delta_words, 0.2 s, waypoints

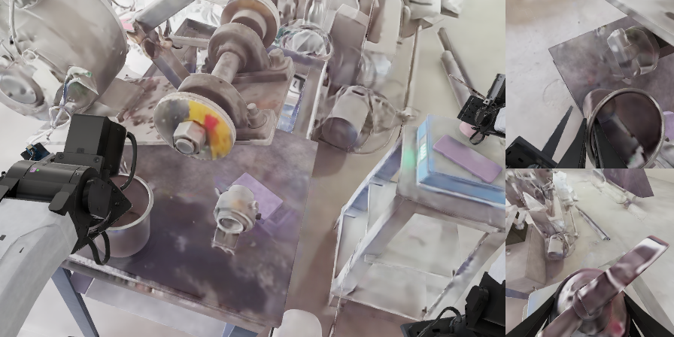R 684 589 756, 51 49 71, 81 -1 -58, 73. L -218 502 317, -31 84 43, 67 -13 73, 11. Camera 666, 6 75 66, 100 -8 0

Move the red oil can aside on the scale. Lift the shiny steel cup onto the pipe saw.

R right 1 down 7 away 2 tipaway 1 close 17 L left 2 down 9 away 4 cw 1 close 11
